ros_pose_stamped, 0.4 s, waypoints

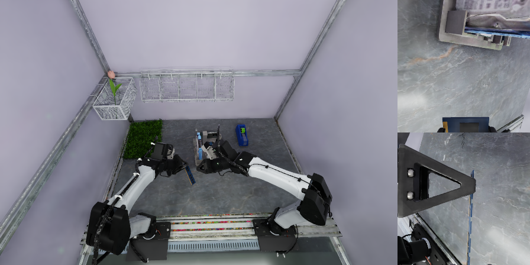R 232 56 190, 14 74 -66, 36 -66 -66, 24. L 275 137 142, 31 -63 -71, 24 -67 70, 29. Camera -110 73 889, 63 -2 -77, -3 -100 0
right_pose: {position: {x: 0.2320, y: 0.0555, z: 0.1901}, orientation: {x: -0.900, y: -0.141, z: -0.138, w: 0.389}}
right_gripper: {position: 0.0239}
left_pose: {position: {x: 0.2748, y: 0.1372, z: 0.1421}, orientation: {x: 0.908, y: 0.173, z: 0.102, w: 0.369}}
left_gripper: {position: 0.0292}

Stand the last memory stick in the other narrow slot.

right_pose: {position: {x: 0.2323, y: 0.0557, z: 0.1907}, orientation: {x: -0.900, y: -0.141, z: -0.139, w: 0.389}}
right_gripper: {position: 0.0241}
left_pose: {position: {x: 0.2798, y: 0.1330, z: 0.1607}, orientation: {x: 0.900, y: 0.162, z: 0.128, w: 0.384}}
left_gripper: {position: 0.0000}
